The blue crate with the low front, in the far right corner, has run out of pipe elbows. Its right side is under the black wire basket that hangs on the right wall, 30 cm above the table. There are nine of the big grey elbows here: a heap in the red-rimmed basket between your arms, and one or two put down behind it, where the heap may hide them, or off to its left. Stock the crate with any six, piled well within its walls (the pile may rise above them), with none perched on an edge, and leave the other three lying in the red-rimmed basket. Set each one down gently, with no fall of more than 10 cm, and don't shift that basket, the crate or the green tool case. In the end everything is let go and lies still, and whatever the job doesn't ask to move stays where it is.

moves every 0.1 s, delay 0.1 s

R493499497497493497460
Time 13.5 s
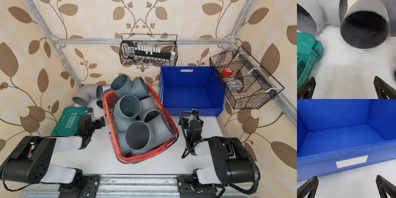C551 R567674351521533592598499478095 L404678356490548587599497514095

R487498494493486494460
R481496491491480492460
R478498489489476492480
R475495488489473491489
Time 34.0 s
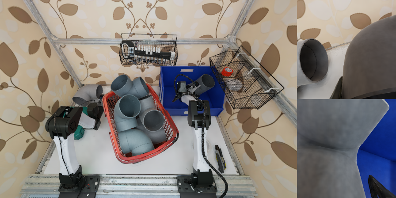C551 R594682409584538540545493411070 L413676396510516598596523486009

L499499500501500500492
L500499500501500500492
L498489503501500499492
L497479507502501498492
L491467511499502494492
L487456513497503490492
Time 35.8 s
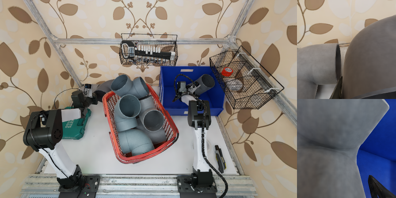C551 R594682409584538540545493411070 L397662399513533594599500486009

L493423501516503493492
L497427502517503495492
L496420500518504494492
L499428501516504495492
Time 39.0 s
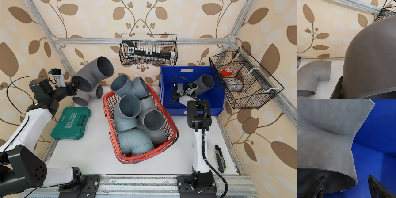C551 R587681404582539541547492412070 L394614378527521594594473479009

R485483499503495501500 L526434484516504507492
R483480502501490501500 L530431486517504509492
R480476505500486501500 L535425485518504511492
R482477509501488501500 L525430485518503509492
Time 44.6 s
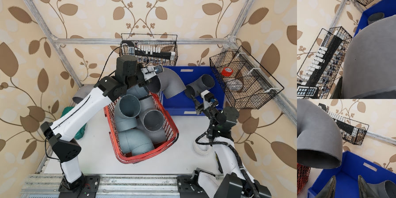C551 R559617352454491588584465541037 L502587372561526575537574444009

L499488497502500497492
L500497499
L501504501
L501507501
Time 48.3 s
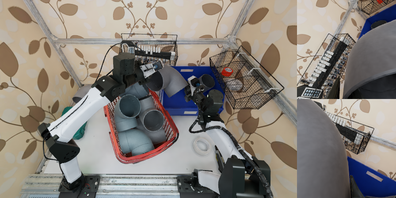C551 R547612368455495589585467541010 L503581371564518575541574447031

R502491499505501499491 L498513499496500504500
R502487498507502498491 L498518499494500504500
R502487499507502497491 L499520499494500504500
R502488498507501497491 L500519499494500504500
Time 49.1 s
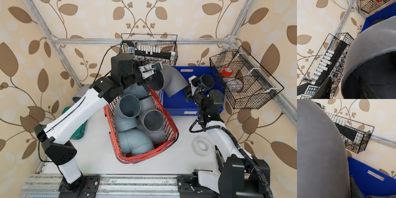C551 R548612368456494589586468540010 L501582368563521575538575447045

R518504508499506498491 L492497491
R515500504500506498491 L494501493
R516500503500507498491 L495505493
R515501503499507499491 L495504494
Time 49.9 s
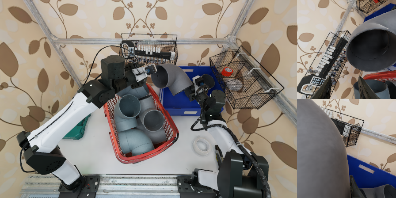C551 R556614371465496594589467532010 L495580362563521575539575446045

R511506499498505499491 L499502497
R509505499498504499491 L500503499
R506502499498502499491 L502504501
R505501498 L502505502
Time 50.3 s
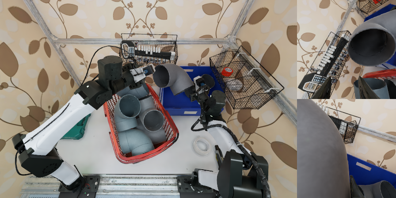C551 R558616371468497595590467529010 L493579361563520575539575447045

R504501498 L502504502
R504500498 L502504502
R502499498 L502503501
R501497498 L502503501
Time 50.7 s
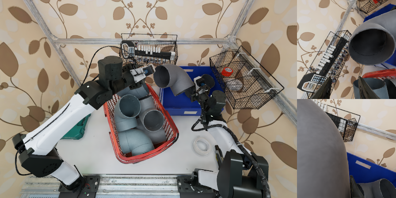C551 R559617371469499595590467529010 L493580361563521575539575446045

R500496498 L502501501
R500496499
R500497500
R500498501
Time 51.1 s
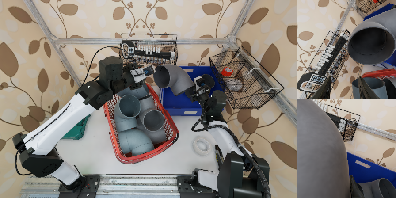C551 R559616371469499595590467529010 L493581361563521575539574445045

hold
hold
hold
hold
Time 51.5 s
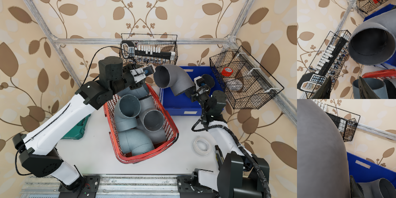C551 R559616371469499595590467529010 L494580361563521575540574446045

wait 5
R511504498499508498491 L486503503500497501491
R523511495497516496491 L472506506499495501491
R534516491496522493491 L459508507498493501495
R540520486496525492491 L451503505499493500500
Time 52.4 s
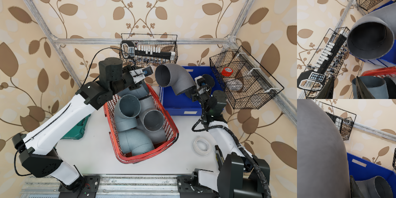C551 R562616370477499597591465521010 L490584363561523576540574446036

R543528486495525490491 L450496499500493499500
R545532487494526489491 L453496496501494499500
R542539493492524488491 L456500496500494499500
R538541496490522487491 L457505498500494499500
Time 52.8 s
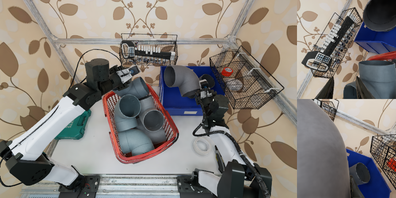C551 R574620367501503600590456500010 L475586366552525581545573449036

R527542507488516487491 L458508498499494499500
R518546517486512487491 L458509498499494499500
R508546528485507489491 L458508497500494499500
R501536533488503490491 L459508497501493499500
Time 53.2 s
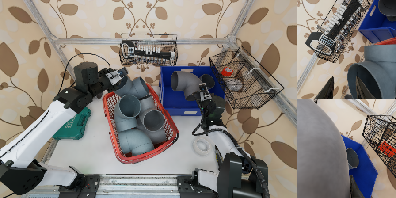C551 R582632369519515597583446492010 L460590367544527585549572451036

R494521537493498491491 L460509498501493499500
R490514538496496493491 L460510499501493499500
R490515539497494494491 L461511501501493499500
R489519539497494495491 L462513502502493499500
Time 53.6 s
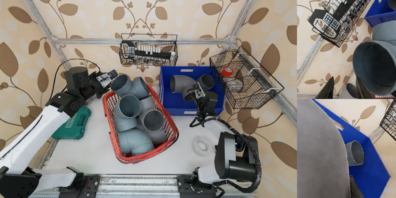C551 R583642380522525594579439498010 L447596369535529589554572456036

R489523537497493496491 L464514503502493499500
R487524537497492497491 L465515504502493499500
R486524536498491498491 L465515504502493500500
R484524536499490498491 L466515503502493500500
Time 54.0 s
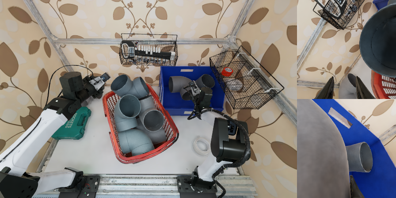C551 R583650391520531593577436504010 L434604371526530592558571460036

R483525535499490499491 L466516502502493500500
R482527535499489499491 L467516501502493500500
R482528534499490499491 L467518501502493501500
R484530533499491499491 L468518500502493501500
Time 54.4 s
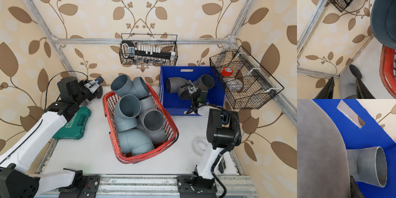C551 R581659401515535593575435512010 L422612373516532593562571465036

R486530529499493500491 L467518500502493501500
R487529526499494500491 L467517500502493501500
R487527521500495500491 L466517500502493501500
R487525518500495500491 L467519501501493501500
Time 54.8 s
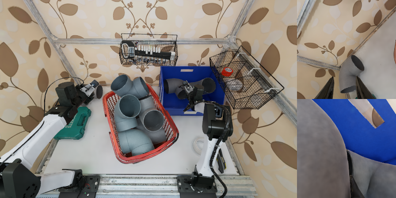C551 R580668411512537592574435517010 L411621374506533594565570471036

R489521510500496501491 L468522503501493501500
R490513506501496501491 L468525504500493501500
R492505504502497500521 L468528506499493501500
R492504504502497500521 L467528506499493501500
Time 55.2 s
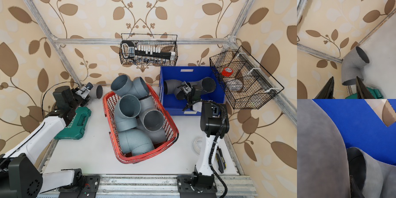C551 R579672413510538592574436519012 L399628375497533594567570477036

R490506502501497500530 L466526507499493502500
R492518497497498500514 L466526507499494502500
R490526493494498500520 L466526508499494502500
R487530492493498501513 L466527507499494501500
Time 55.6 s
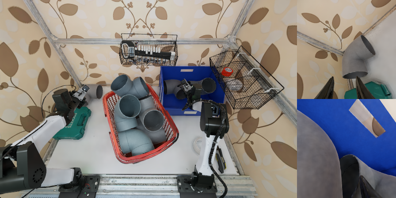C551 R578667416509530595574434514045 L388637378488536593569570482036

R487532491492498501507 L467527507499494501500
R487534491491498501500 L467526507499495501500
R488535490490498501500 L467526507499495501500
R489536490490498501500 L467527507499495501500
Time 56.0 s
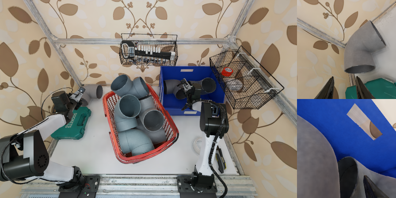C551 R577665416510528595574434512054 L376646380480538590570570487036

R490536490490498501500 L468527507499495501500
R490536490490498501500 L469526507499496501500
R491534491490498500500 L479514505
R495529493491498500500 L482510506501499502500
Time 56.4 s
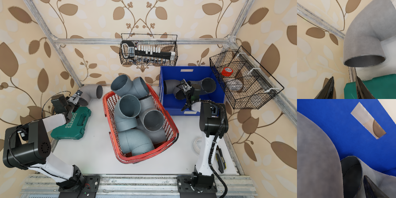C551 R576668415509530595574434514054 L366657381473541587572569489036

R498522495493499500500 L484506507501499502500
R500514496496499500500 L483509508
R501506498 L486509506500499501500
L488507506
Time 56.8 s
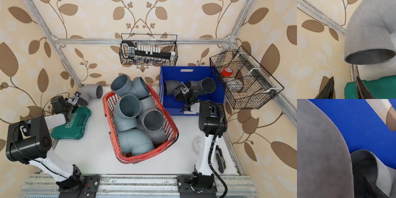C551 R575674414508536593574436519054 L361661383471542586572569491036

L491504507501500501500
L490503507
L491504506500500500500
R502500500 L492504506
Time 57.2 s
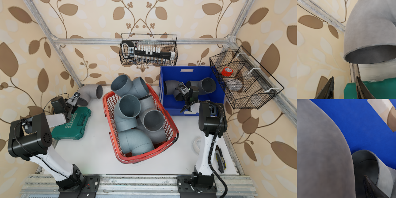C551 R574674414507536593574436520054 L358664384469542585572569492036

L492504506
L493505505
L494506504
L496503504
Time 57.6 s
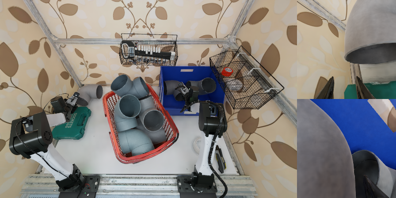C551 R574674414507536593574436520054 L356666385469542585572569492036

L497500504
L498498503
L498498503
L499499502
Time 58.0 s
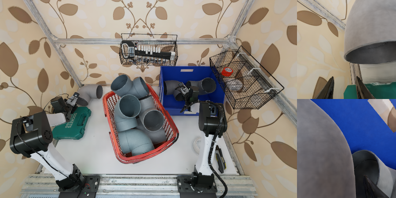C551 R574674414507536593574436520054 L355666385469542585572569492036

L499499502
L499500502
hold
hold
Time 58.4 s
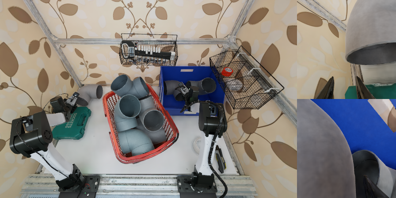C551 R574674414507536593574436520054 L355666386469542585572569492036

hold
hold
hold
L499503510499499500500
L498506519
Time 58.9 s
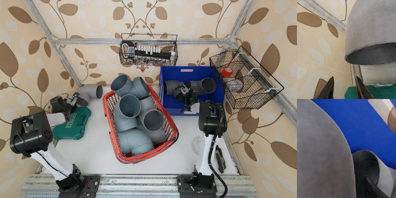C551 R574674414507536593574436520054 L355666386470542586572569491036

L498508523
L499511518
L503510514497498499500
L503509512497498499500
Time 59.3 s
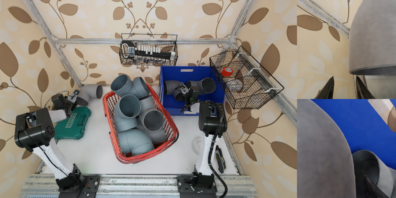C551 R574674414507536593574436520054 L353667393470540586571570492036

L503508509497498499500
L502509505497498498500
L502510503497498498500
L502510504497498498500
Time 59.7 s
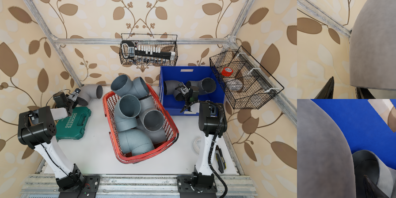C551 R574674414507536593574436520054 L353667397470540586571570492036

L502509506497498498500
L503509507497498498500
L504508504497499498500
L504509501497499498500
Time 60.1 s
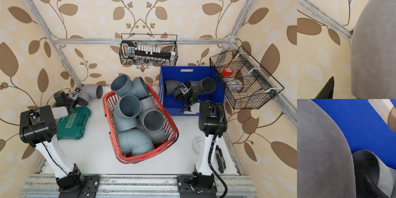C551 R574674414507536593574436520054 L352668399469540586571570492036

L504508499497498498500
L504508498497498498500
L504508498498498498500
L505508498498499498500
L504507498
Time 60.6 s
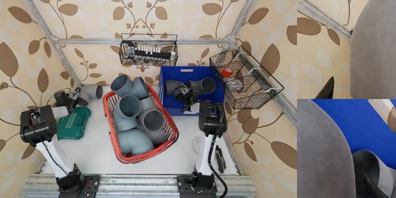C551 R574674414507536593574436520054 L352668399469540586571570492036

L503507498
L501506498
L500505498
L500503498
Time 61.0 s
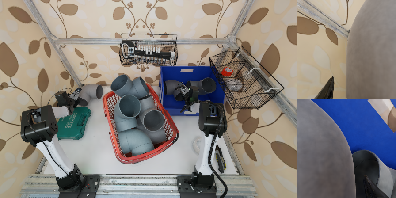C551 R574674414507536593574436520054 L353669399469542586572569492036

L500501499
hold
hold
L501501499499500500464
L500501499499500500464
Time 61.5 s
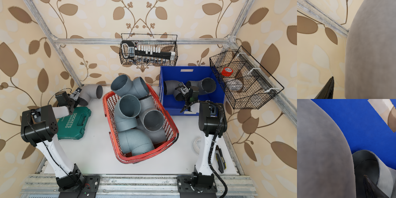C551 R574674414507536593574436520055 L353670399469542585572569492026

L500501499500500500484
L500500499500500501491
L500499499500500501491
L500499500500500501491
L500489501501500500491
L501479501503499500491
L504465501505499497491
L507450500508498496491
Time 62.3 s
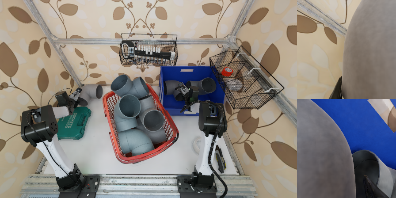C551 R574674414507536593574436520055 L353670399469543585573568492010

L513438497510497493491
L518427495514496491491
L514429500516497493491
L513421502520496493491
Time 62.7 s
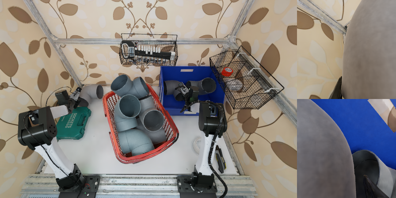C551 R574674414507536593574436520055 L357667395470550581577563490010

L514418501522496492491
L510427501520496493491
L515422499521497493491
L518419498523497492491
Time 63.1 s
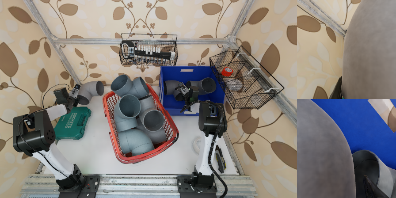C551 R574674414507536593574436520055 L361659392470549582581558495010

L514427499521497494491
L509433503520498496491
L511431501521498494491
L516428494521497492491
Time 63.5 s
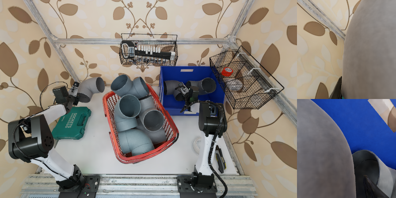C551 R574674414507536593574436520055 L365653390471547583584554499010

L516428496521498493491
L520420495523498493491
L512428501523498494491
L507438501520498496491
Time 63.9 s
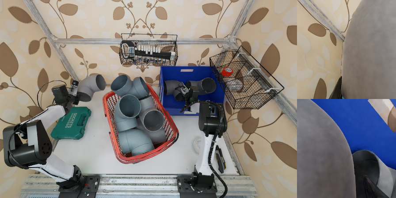C551 R574674414507536593574436520055 L370646386473546584587548502010

R500496493 L511437497520498494491
R499492486 L519432491520498492491
R498488479 L527422485522498489491
R498481483 L522423491523499492491
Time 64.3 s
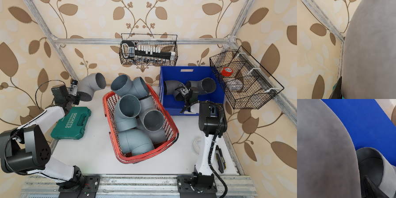C551 R574677411507539592574436522055 L374643383473546585590544504010

R499471492505501499500 L511432498522498494491
R498474489503500500500 L511437495521498493491
R497484480499500501500 L518437490519499491491
R496490473495500502500 L526428484521499490491
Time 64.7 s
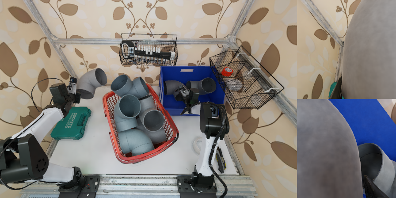C551 R574676407507541591574437523055 L379636379475543587592538507010

R497488480497500502500 L522427489522500492491
R498486489 L512433495522499494491
R497485485497501505482 L511437493520498493491
R495485478493501508482 L518435489519499492491
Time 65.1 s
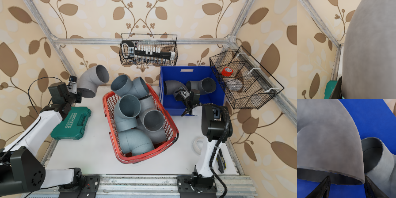C551 R573676403507545589575438525051 L385629375478541589594533508010

R493484470490501511489 L525425483521499490491
R492490475491500509500 L521424488523500492491
R494494483494500507500 L511429495523499494491
R495498489497499505500 L501437501521498495491
